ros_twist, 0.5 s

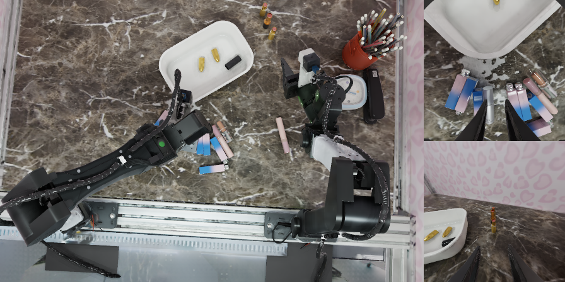R 443 -244 99, 88 37 -29, 38 -92 -1, 43. L 247 28 53, 33 -12 -94, -15 -99 7, 30. Camera 130 -51 998, 10 0 -100, 6 -100 0

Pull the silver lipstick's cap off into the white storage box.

right_twist: {linear: {x: 0.000, y: 0.000, z: 0.000}, angular: {x: 0.00, y: 0.00, z: 0.00}}
right_gripper: {position: 0.044}
left_twist: {linear: {x: 0.000, y: -0.001, z: -0.004}, angular: {x: 0.01, y: 0.01, z: 0.00}}
left_gripper: {position: 0.031}
